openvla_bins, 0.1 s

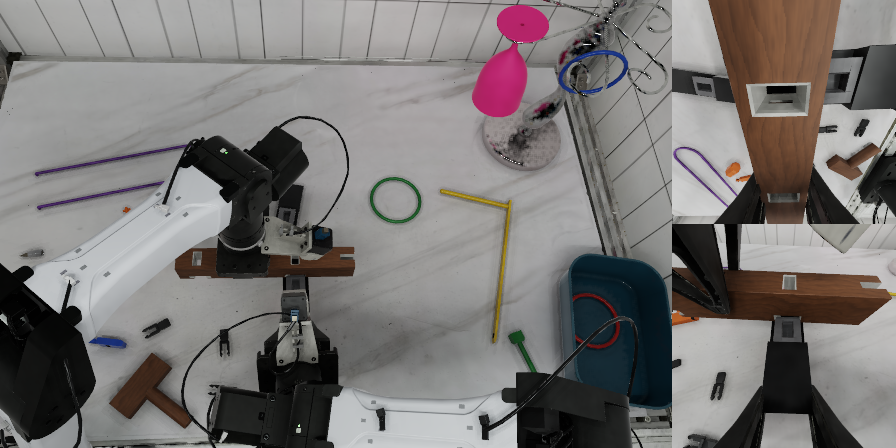R -55 150 756, -8 -48 87, 100 -4 7, 38. L -126 53 769, -7 42 90, 3 91 -42, 32. Camera 849, 6 -42 -90

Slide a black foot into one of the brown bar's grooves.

128 127 128 128 128 130 73 127 129 128 127 128 127 56
